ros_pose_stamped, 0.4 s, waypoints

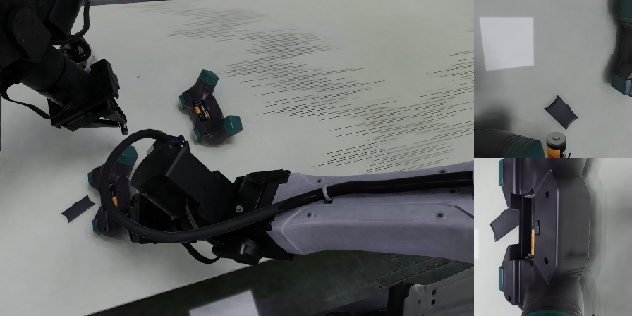R 246 23 60, 37 52 -77, 6 -84 -54, 37. L 402 35 108, 9 -45 -89, 8 -89 45, 8. Camera 56 -9 562, 46 -24 -86, -25 -96 14
right_pose: {position: {x: 0.2459, y: 0.0232, z: 0.0602}, orientation: {x: -0.940, y: 0.026, z: -0.191, w: 0.281}}
right_gripper: {position: 0.0373}
left_pose: {position: {x: 0.4023, y: 0.0354, z: 0.1083}, orientation: {x: 0.971, y: 0.049, z: 0.033, w: 0.233}}
left_gripper: {position: 0.0082}

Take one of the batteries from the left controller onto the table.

right_pose: {position: {x: 0.2473, y: 0.0247, z: 0.0634}, orientation: {x: -0.939, y: 0.026, z: -0.192, w: 0.285}}
right_gripper: {position: 0.0305}
left_pose: {position: {x: 0.4478, y: 0.0170, z: 0.0858}, orientation: {x: 0.965, y: 0.075, z: 0.017, w: 0.252}}
left_gripper: {position: 0.0000}
